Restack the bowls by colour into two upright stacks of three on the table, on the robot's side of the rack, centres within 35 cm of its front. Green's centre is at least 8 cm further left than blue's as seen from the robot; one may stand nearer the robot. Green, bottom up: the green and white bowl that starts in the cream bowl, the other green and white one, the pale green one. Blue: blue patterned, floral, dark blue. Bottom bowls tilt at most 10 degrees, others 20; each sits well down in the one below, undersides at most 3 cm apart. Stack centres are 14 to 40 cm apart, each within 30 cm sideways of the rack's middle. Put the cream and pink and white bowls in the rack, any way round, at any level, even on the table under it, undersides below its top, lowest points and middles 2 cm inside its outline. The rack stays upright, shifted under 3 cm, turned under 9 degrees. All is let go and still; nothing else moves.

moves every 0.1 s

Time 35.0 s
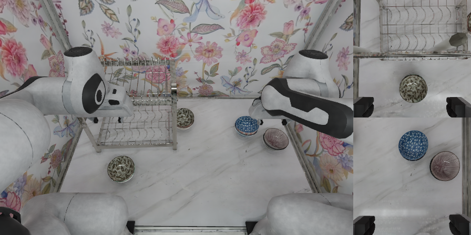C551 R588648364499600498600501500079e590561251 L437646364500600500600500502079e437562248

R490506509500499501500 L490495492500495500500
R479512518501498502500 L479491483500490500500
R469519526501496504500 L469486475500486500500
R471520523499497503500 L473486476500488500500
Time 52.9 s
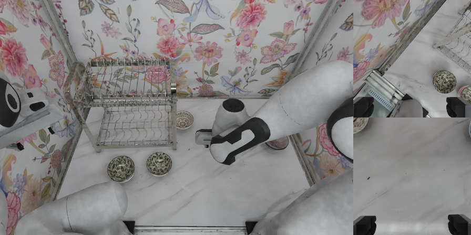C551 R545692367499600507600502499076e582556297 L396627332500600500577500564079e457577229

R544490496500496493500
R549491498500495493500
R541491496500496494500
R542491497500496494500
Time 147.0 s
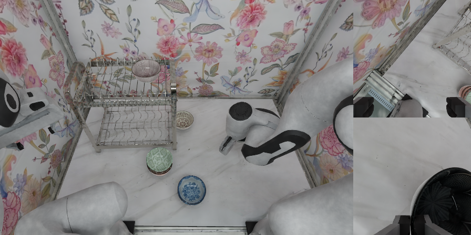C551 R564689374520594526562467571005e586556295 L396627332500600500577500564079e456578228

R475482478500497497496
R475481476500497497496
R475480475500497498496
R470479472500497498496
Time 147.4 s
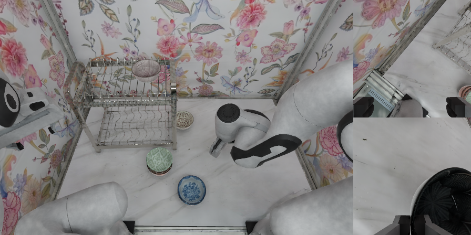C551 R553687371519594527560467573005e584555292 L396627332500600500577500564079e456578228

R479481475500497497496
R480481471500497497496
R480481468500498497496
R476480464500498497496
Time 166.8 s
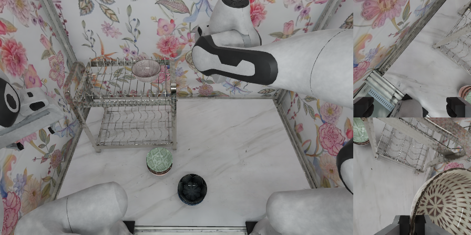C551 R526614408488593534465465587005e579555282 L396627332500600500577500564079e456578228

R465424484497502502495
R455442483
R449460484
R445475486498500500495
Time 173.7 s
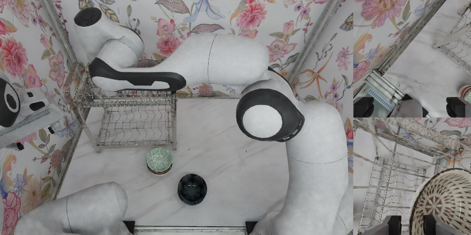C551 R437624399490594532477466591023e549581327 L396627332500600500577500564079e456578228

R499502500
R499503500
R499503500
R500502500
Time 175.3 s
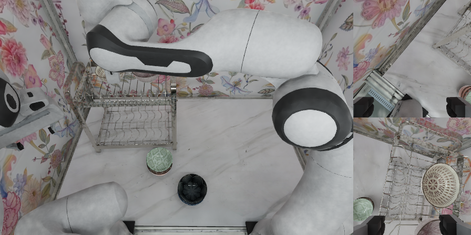C551 R449600385487595528479470593064e561567315 L396627332500600500577500564079e456578228

R543497477504498496521
R541497479505499496508
R537498481505498497500
R533499484504498498500
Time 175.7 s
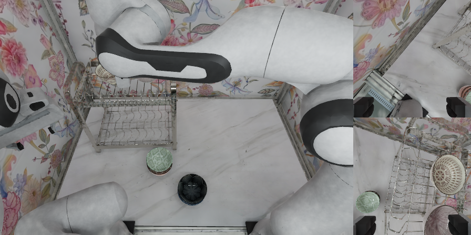C551 R457599379488595529478469593077e568561305 L396627332500600500577500564079e456578228

R531500487504499498500
R528500489504499498500
R525500492504499498500
R523499493503499498500
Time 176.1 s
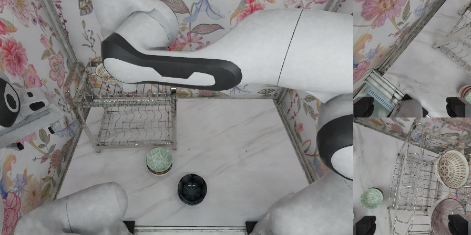C551 R462598375489595529478469593077e571558298 L396627332500600500577500564079e456578228

R522499495503499498500
R521498496503498498500
R521498496503498499500
R519498497504499499500
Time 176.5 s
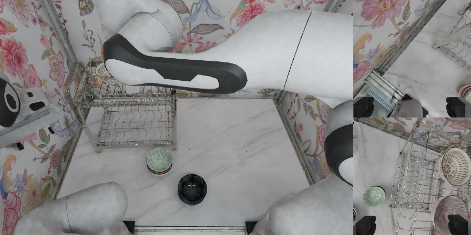C551 R464598373489595529478469593077e572558295 L396627332500600500577500564079e456578228

R517499499504499499500
R515499500504499499500
R513500501503499499500
R513499502503499499500
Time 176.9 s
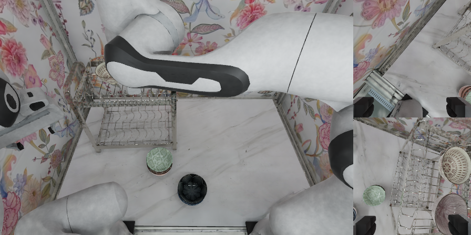C551 R465598373489595530478468592077e572557293 L396627332500600500577500564079e456578228

R512499502503499499500
R511499501
R508499499
R504499498
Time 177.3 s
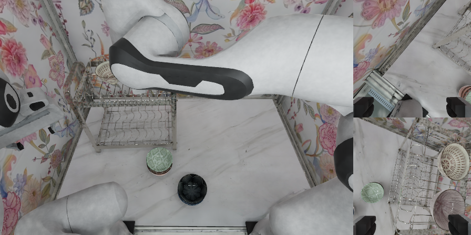C551 R468598373490594532477466591077e573557290 L396627332500600500577500564079e456578228

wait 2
R498501501
R498501502
R498501502
R498501501
R497501501
R497501501
R497501501
R497501501
R497501501
R498500501
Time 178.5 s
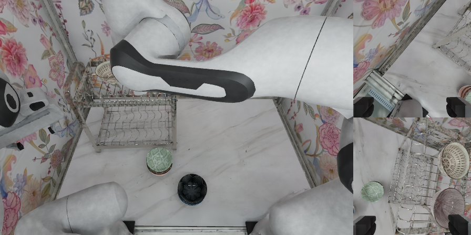C551 R469598373490594533477466591077e574556289 L396627332500600500577500564079e456578228

R498500501
R498499500
R498498500
R498498500
R498498500
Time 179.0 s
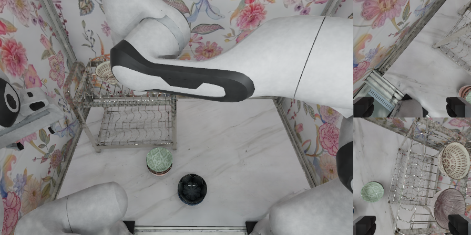C551 R468598373490594532477466591077e573556290 L396627332500600500577500564079e456578228

R498498500
hold
hold
hold
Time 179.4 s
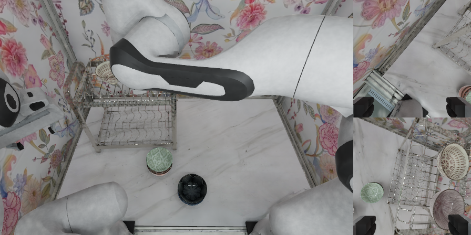C551 R468598373489594532477466591077e573556290 L396627332500600500577500564079e456578228

hold
hold
hold
hold
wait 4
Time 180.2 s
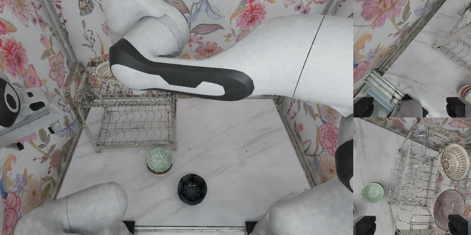C551 R468598373489594532477466591077e573556290 L396627332500600500577500564079e456578228

hold
hold
hold
hold
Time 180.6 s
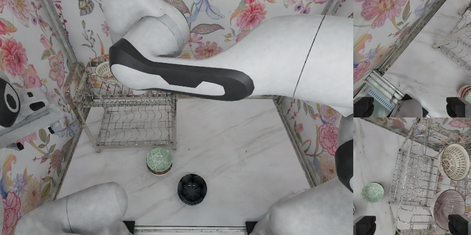C551 R468598373490594532477466591077e573556290 L396627332500600500577500564079e456578228

hold
hold
hold
hold
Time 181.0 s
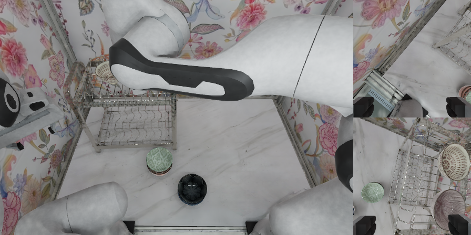C551 R468598373490594532477466591077e573556290 L396627332500600500577500564079e456578228

done
